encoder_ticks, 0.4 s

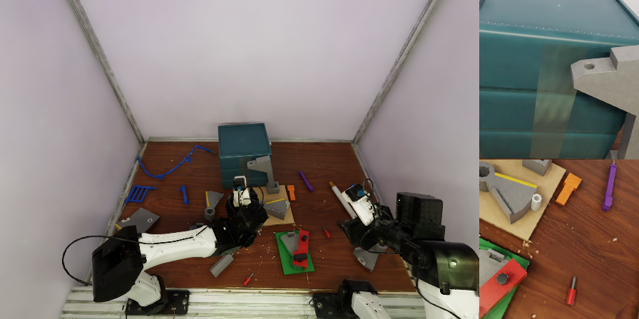R joints -3 42 73 -80 -16 -31, 170 -265 298, 65 25 -72, 51 -85 16, 60. L joints -65 87 53 9 -61 -30, 302 30 223, 98 1 -21, 4 -99 15, 48. Camera -110 35 874, 64 1 -77, 2 -100 0
2011,2524,2883,1137,1867,1696,60,1311,3032,2655,2156,1349,1706,48

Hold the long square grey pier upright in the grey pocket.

2011,2524,2883,1138,1867,1696,59,1292,3215,2712,2442,1271,1796,48
